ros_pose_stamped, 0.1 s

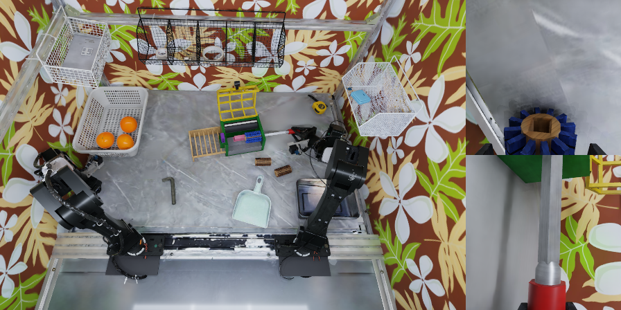R 476 -317 69, 70 65 -28, 30 9 95, 24. L 219 517 38, 15 7 -99, -41 -90 -12, 64. Camera -161 -26 981, 49 -2 -87, 0 -100 2
right_pose: {position: {x: 0.4760, y: -0.3169, z: 0.0693}, orientation: {x: 0.370, y: 0.710, z: 0.564, w: 0.200}}
right_gripper: {position: 0.0240}
left_pose: {position: {x: 0.2189, y: 0.5171, z: 0.0378}, orientation: {x: -0.974, y: 0.213, z: -0.065, w: 0.048}}
left_gripper: {position: 0.0639}

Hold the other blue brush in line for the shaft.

right_pose: {position: {x: 0.4760, y: -0.3168, z: 0.0693}, orientation: {x: 0.370, y: 0.710, z: 0.564, w: 0.200}}
right_gripper: {position: 0.0179}
left_pose: {position: {x: 0.2205, y: 0.5165, z: 0.0271}, orientation: {x: -0.973, y: 0.214, z: -0.070, w: 0.046}}
left_gripper: {position: 0.0651}
